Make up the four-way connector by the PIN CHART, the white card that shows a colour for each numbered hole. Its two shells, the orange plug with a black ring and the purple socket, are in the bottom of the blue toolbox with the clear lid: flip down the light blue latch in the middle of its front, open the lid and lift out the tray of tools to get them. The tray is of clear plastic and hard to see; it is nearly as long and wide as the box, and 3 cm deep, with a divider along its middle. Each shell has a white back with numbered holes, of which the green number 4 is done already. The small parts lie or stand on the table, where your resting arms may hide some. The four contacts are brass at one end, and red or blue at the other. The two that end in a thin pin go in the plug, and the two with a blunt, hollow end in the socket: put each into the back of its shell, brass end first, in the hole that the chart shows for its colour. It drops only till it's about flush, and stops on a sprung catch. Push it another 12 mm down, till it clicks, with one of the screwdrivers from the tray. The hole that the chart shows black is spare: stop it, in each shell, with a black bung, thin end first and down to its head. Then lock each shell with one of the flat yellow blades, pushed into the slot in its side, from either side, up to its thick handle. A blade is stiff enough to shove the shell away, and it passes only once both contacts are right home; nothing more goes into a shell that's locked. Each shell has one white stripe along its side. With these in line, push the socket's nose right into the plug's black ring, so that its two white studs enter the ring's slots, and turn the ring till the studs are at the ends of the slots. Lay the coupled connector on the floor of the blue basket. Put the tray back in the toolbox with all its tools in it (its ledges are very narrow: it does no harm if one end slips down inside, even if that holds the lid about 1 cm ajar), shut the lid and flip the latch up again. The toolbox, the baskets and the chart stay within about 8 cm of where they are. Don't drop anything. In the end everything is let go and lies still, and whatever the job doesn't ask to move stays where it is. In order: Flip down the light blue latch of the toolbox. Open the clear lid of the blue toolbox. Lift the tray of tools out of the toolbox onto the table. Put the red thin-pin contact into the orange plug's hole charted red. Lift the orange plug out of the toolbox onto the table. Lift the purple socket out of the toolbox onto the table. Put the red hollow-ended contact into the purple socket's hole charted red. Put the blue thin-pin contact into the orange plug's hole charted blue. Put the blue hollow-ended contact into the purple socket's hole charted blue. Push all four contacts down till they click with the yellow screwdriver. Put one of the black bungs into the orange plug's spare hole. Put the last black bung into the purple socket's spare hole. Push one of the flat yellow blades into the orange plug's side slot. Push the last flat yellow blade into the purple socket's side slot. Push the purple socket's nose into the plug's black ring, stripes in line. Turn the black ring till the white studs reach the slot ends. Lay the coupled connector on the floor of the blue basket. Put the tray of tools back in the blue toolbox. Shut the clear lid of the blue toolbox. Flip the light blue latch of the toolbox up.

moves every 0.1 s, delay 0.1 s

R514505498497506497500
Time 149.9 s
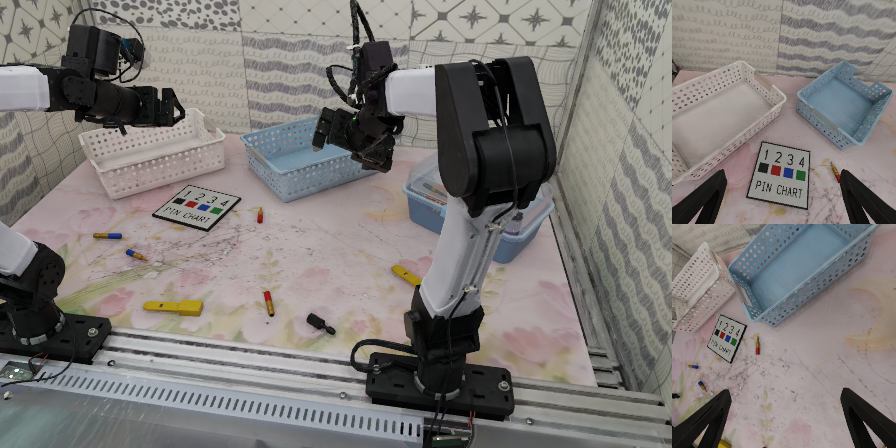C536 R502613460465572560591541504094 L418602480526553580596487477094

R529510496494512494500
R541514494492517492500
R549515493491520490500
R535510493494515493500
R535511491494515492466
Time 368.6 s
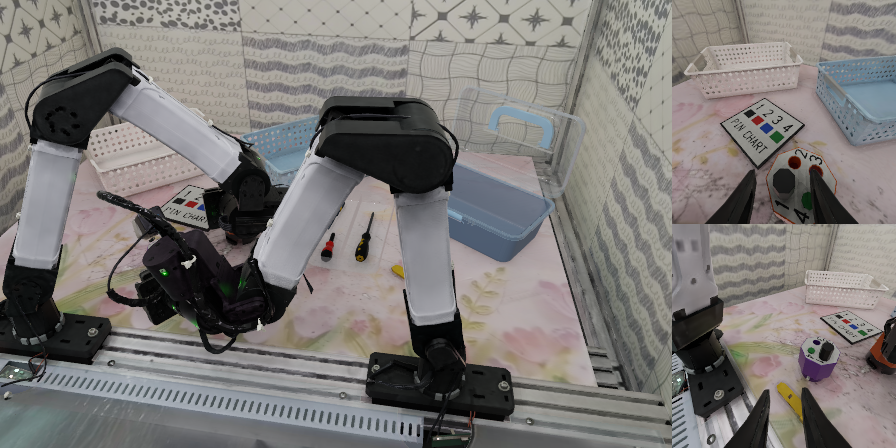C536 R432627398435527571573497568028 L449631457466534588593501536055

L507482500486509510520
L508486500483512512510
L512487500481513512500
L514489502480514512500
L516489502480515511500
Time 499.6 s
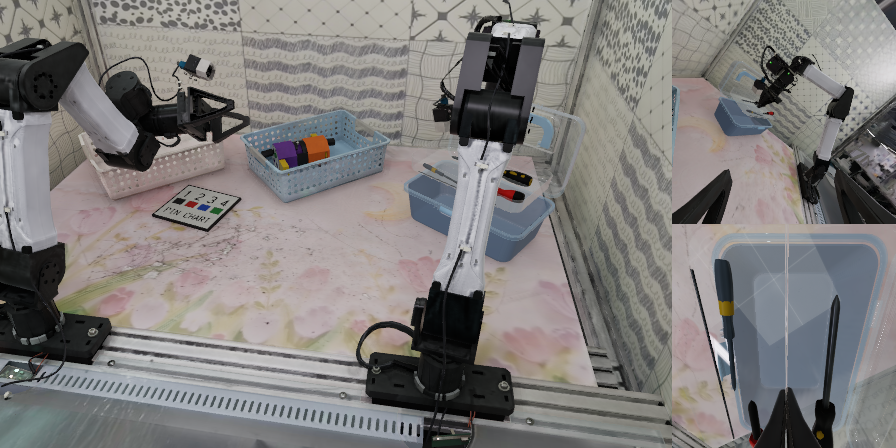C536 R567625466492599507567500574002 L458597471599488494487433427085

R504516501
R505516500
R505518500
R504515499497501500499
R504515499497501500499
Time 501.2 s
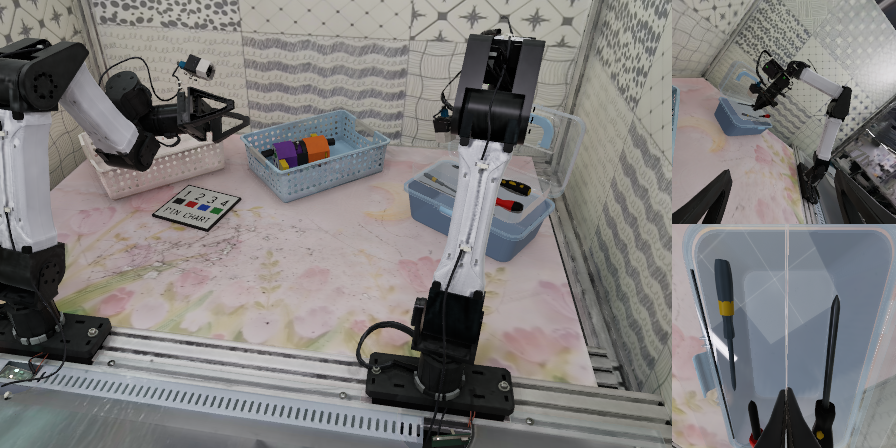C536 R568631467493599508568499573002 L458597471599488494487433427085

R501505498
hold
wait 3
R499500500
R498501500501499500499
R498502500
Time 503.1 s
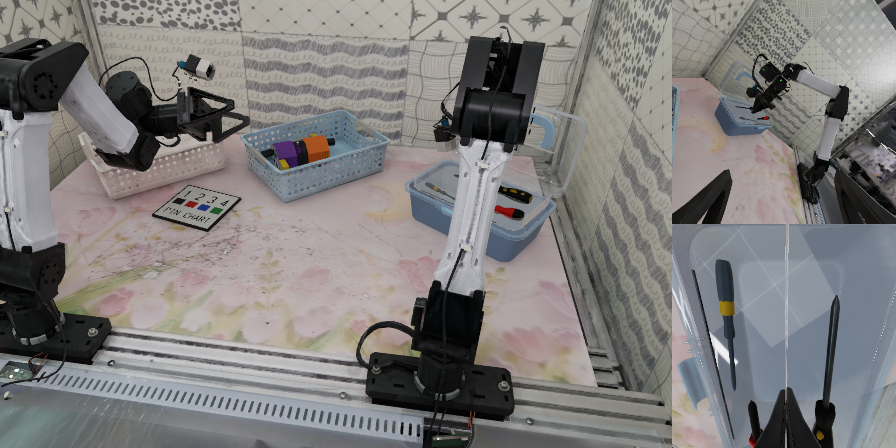C536 R569635466494600506568500573002 L458597471599488494487433427085

R497499501
R497499501
R497498501
R497498501
R497498501
R497498501
R497498501
R498498501
R498498501
R498498501
R498498501
R498499501
hold
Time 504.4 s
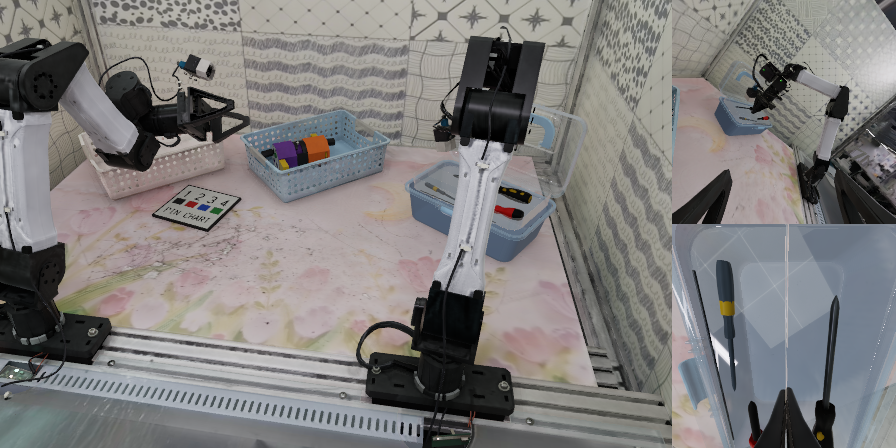C536 R569635466494600506568500573002 L458597471599488494487433427085

hold
R499494502
R499489503
R499490502
R502493501
R507500499498501495499
R509503498497501494499
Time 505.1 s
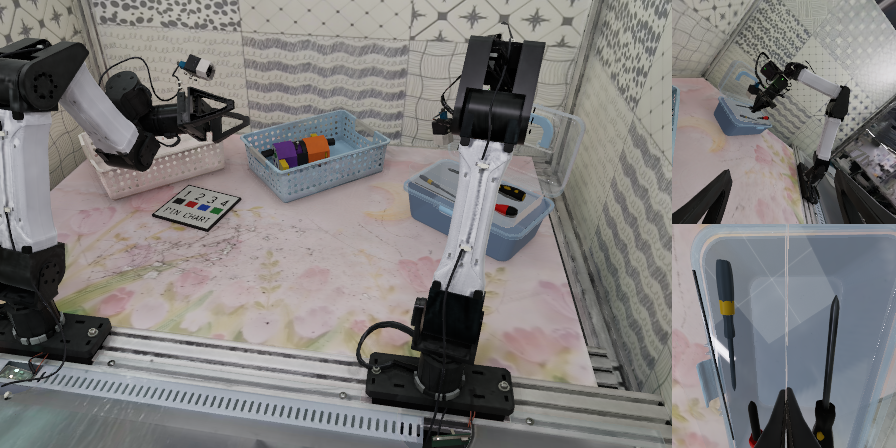C536 R566633467487599509568502573002 L458597471599488494487433427085

R510505498497501493499
R511507498497501493499
R511507498497501493499
R511507498497501493499
R511507497497501493499
R511506497497501493499
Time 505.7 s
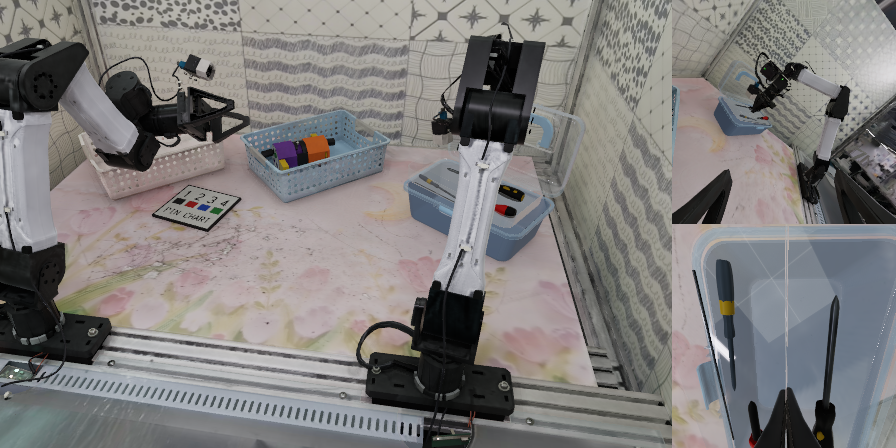C536 R566633468487599509568502573002 L458597471599488494487433427085

R510506497497501493499
R511505497497501493499
R511505497497501493499
R510504497497501493499
R508504497497500495499
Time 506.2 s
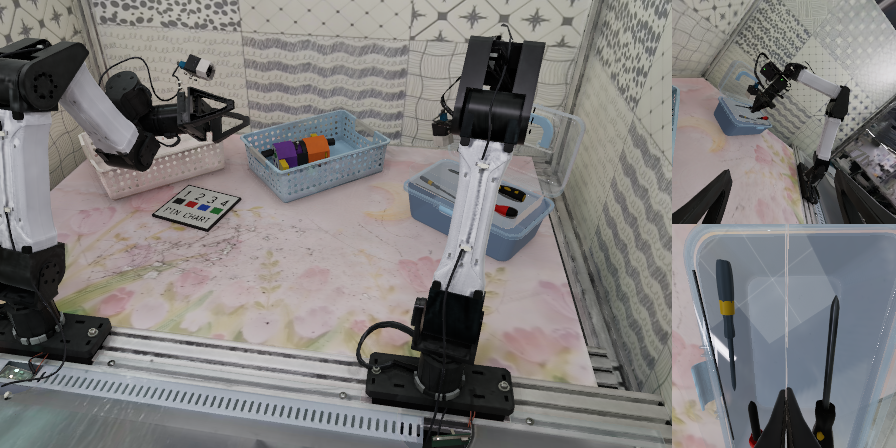C536 R567634468490599509568501573002 L458597471599488494487433427085

R505504497497500496499
R502503498
R501503499
R499502500
R499502500
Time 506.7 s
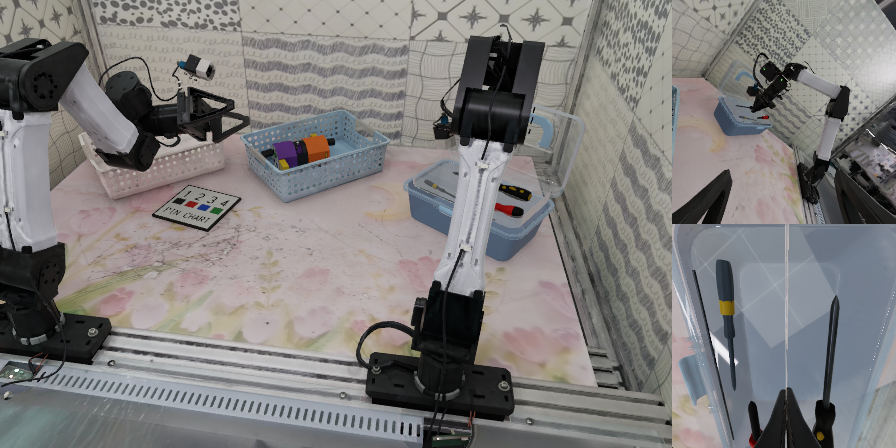C536 R569635467494600507568499573002 L458597471599488494487433427085

hold
hold
hold
hold
hold
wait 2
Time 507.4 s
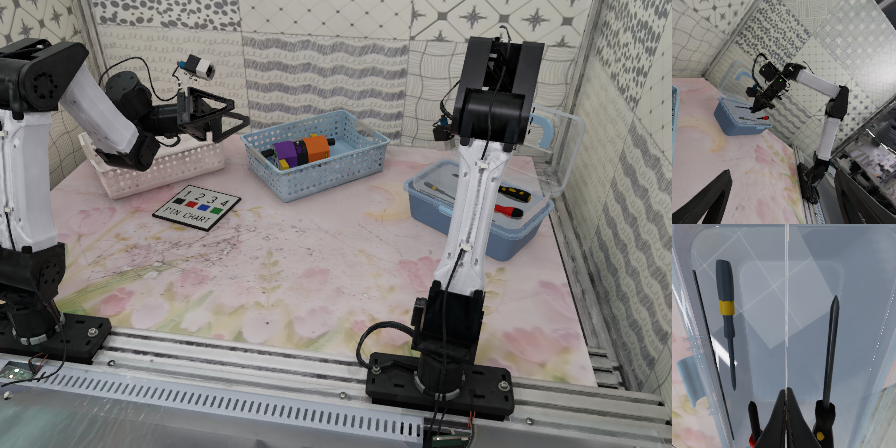C536 R569635467494600506568500573002 L458597471599488494487433427085

R499500501
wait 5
R500502501
R500502501
R500502501
R499502500
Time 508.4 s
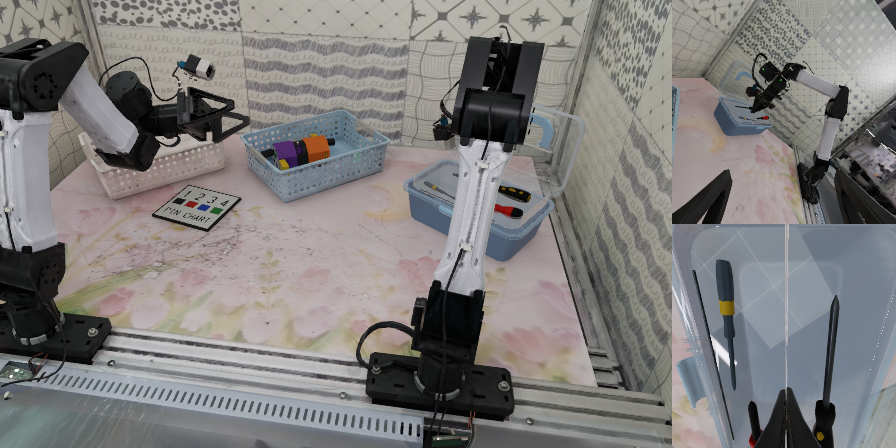C536 R569635467493600506568500573002 L458597471599488494487433427085

R499503499
R499503499
R499503499
R499503498
R499502498
R499502498
R499502498
R499502498
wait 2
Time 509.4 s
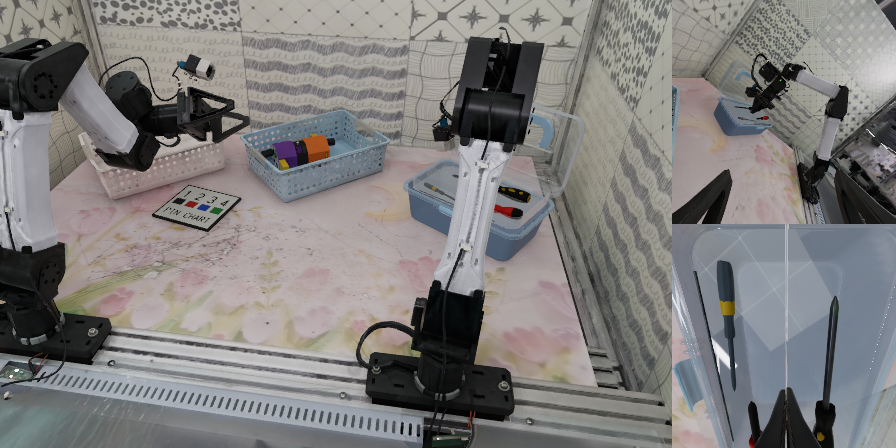C536 R569636467494600506568500573002 L458597471599488494487433427085

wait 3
R498494500
R497488501
R497489501
R497490502
R500494504
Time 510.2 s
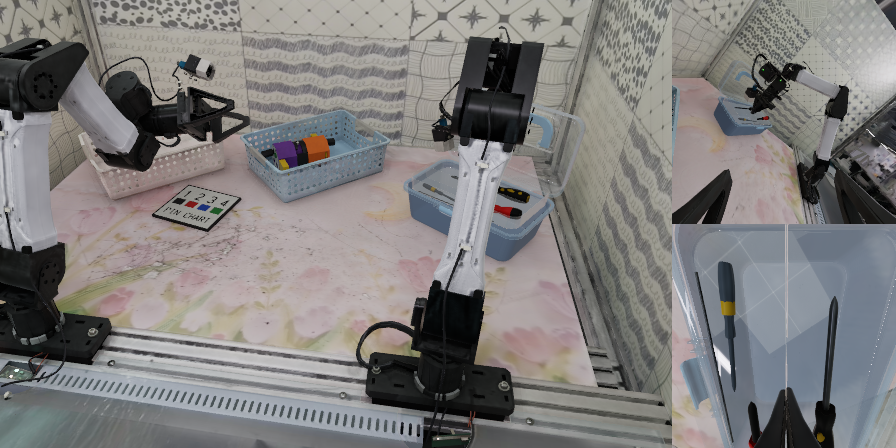C536 R568635467492600505568502573002 L458597471599488494487433427085

R501496505
R501498505
R501500505
R501500505
R501500505
R501500505
R501500505
R501500504
R500500503
R500500503
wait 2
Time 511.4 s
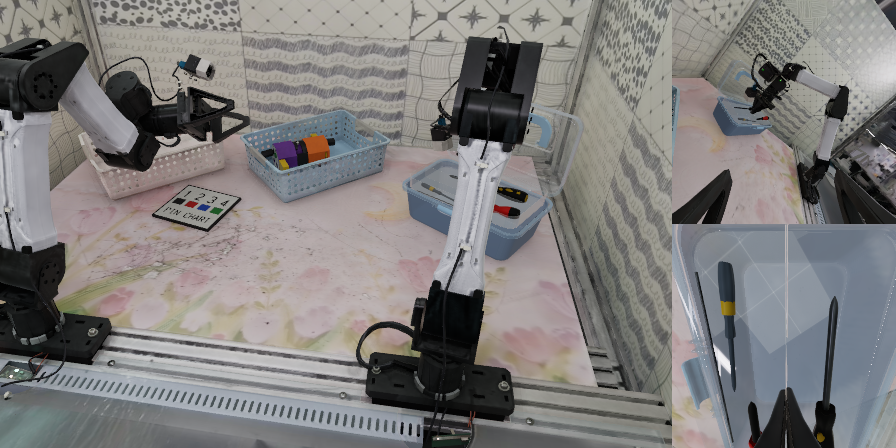C536 R567635467492600506568501573002 L458597471599488494487433427085

R502500500
R502500500
R502500500
R502500500
R502500500
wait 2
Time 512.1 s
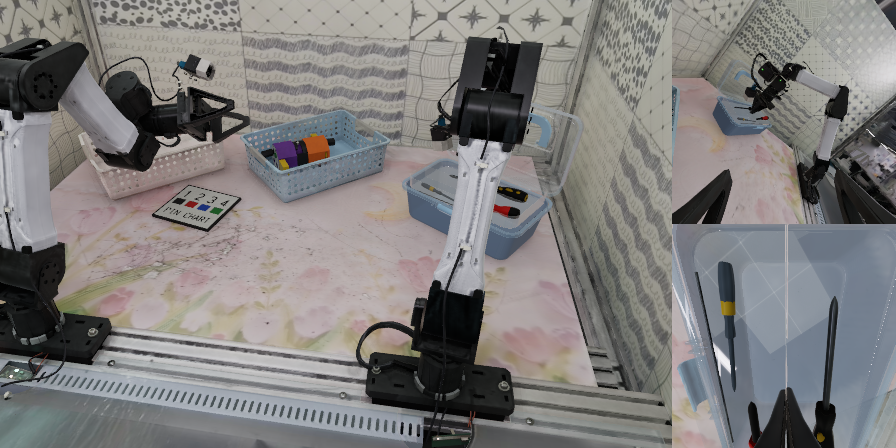C536 R568636468493600506568500573002 L458597471599488494487433427085

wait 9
R500500500
R500501500
hold
hold
hold
hold
hold
R500502499
R499502499
R499502499
R499502499
R500502498
R500502498
R499502498
R499502498
R499502498
R499502499
hold
hold
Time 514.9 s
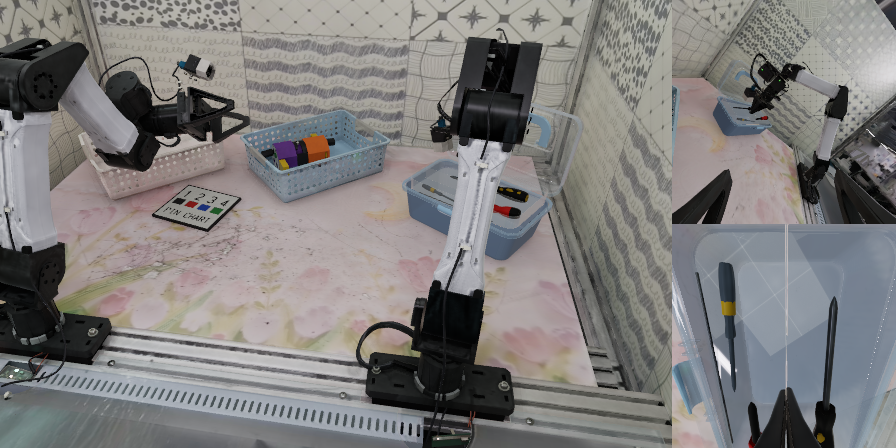C536 R568636468494600506568500573002 L458597471599488494487433427085

hold
R499500499500500501514
R499500499500500501513
R499500499500500501510
R499498501
R500498501
R500498501
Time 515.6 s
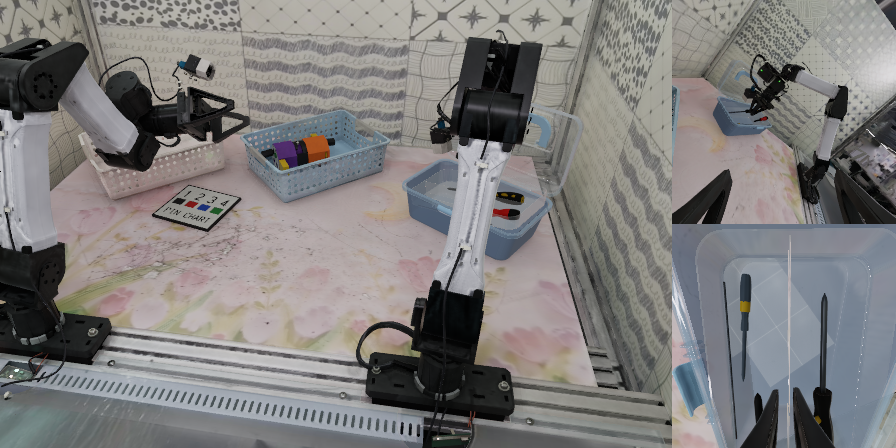C536 R568637467493600506568501573014 L458597471599488494487433427085

R500488501
R500478501
R500468501
R500464501
R499475497
